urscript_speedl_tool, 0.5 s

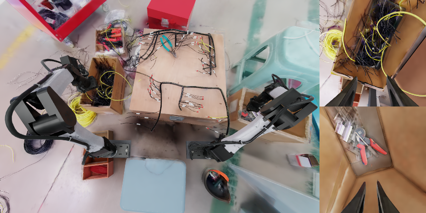R 624 807 215, 15 98 -14, -63 -2 -78, 20. L -415 681 316, -7 98 18, 93 0 36, 54. Camera 1011, 0 96 28, 100 0 0

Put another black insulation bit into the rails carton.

speedl(in_tool([-0.003, 0.034, -0.202, 0.03, -0.12, -0.25]), a=5) # right
rq_move(200) # right
speedl(in_tool([-0.001, 0.000, 0.000, 0.00, 0.00, 0.00]), a=5) # left
rq_move(101) # left
